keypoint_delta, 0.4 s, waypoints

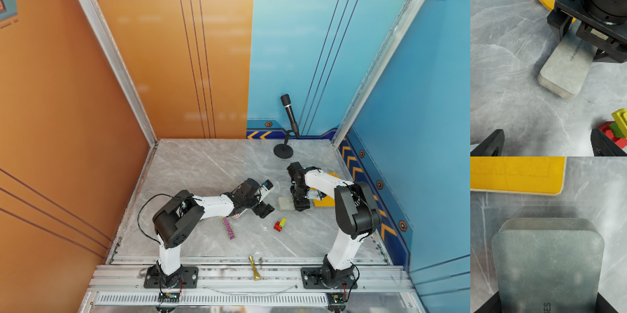R 306 856 441, 16 99 2, 3 1 -100, 65. L 142 813 420, 71 64 29, 49 -16 -86, 80. Camera 880, 0 76 65, 100 0 0

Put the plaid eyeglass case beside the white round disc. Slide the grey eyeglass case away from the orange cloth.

R500500500500500494498500507 L536519518513470464565436496
